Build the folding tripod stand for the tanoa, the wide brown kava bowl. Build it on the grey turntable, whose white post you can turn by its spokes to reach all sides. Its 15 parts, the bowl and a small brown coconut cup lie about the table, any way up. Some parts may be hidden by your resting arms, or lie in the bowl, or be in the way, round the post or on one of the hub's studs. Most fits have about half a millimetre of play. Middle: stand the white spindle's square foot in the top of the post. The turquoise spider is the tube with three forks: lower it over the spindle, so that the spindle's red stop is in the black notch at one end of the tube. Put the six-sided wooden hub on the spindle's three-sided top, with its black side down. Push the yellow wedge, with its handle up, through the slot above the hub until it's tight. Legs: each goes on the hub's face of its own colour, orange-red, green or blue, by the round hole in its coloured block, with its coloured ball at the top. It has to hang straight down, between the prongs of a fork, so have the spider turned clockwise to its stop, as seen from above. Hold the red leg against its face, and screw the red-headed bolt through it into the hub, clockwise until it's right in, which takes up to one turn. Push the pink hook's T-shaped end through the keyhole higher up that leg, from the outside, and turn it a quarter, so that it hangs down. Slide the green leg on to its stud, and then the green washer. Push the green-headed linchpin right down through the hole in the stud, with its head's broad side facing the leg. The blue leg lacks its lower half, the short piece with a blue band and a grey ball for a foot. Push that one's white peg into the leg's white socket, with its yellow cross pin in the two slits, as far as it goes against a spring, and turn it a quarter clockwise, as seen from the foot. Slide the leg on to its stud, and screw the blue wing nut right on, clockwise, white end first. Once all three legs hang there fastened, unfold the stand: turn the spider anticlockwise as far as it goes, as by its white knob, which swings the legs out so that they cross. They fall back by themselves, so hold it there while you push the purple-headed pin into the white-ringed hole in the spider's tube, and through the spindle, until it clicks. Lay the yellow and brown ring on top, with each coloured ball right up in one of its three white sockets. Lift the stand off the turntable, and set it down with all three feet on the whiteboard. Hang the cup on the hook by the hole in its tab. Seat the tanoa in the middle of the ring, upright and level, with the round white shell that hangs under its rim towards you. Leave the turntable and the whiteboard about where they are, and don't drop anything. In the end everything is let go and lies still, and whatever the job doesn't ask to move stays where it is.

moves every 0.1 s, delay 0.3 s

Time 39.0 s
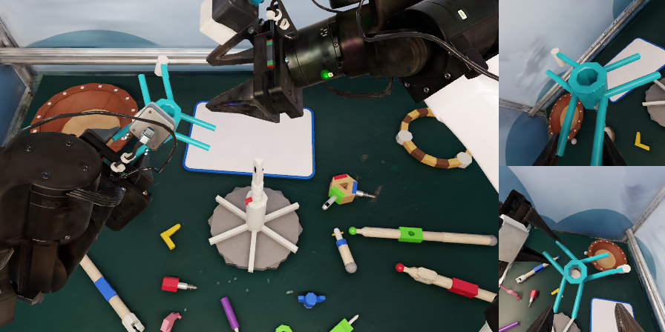C557 R490575327411545511499474597055 L464591319512540591571560464042

L515473507507503492490
L513473505507503491490
L511473503507503491490
L509472501507502491490
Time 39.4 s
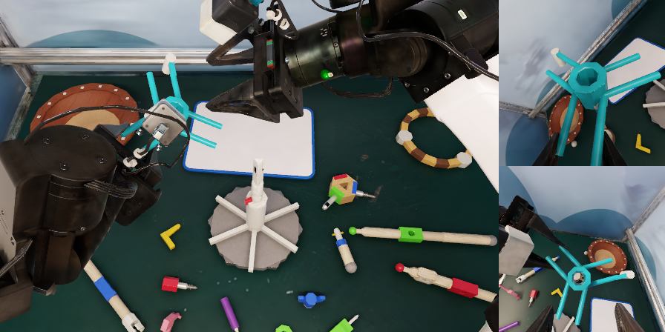C557 R490575327411545511499474597055 L466592320512540591570561463042

L509473501507502491490
L509473501507502491490
L507473502507502491490
L506476502506502492490
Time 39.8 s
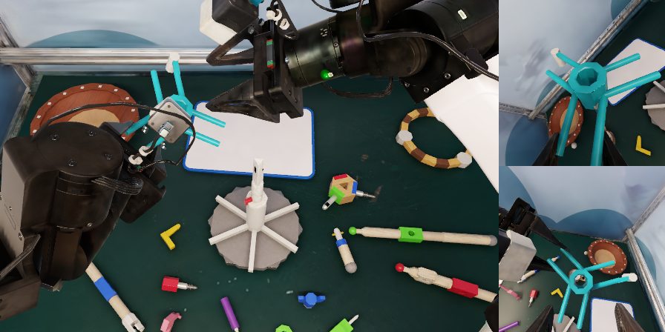C557 R490575327411545511499474597055 L467592321513540591570562463042

L505484501504501494490
L503492500502501497490
L502498499
L501501499
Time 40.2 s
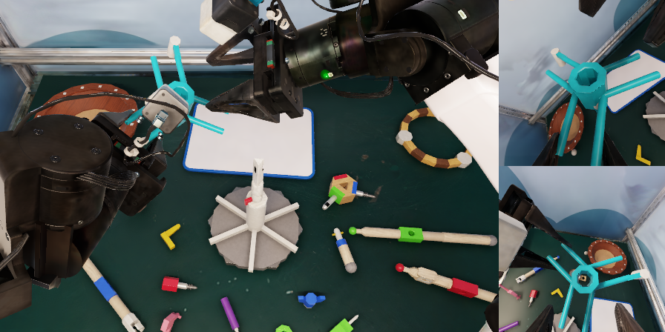C557 R490575327411545511499474597055 L468586321515535593573559466042

L501502499
L501502499
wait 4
R492504503
R485508505500499499500
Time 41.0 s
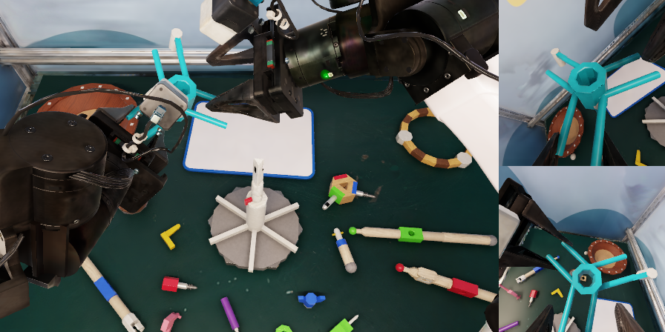C557 R490575327411545511499474597055 L469585321517533593574559466042

R486507505
R485505506
R488499506
R488494504504501502500
R488494504504501502500
R489495505503501502500
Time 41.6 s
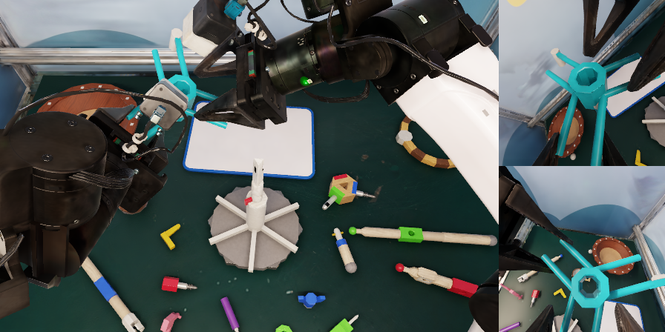C557 R485581328412547507496478597055 L469585321517533593574558466042

R490495506503502502500
R492493505503502502500
R492493504503502502500
R491495504502501502500
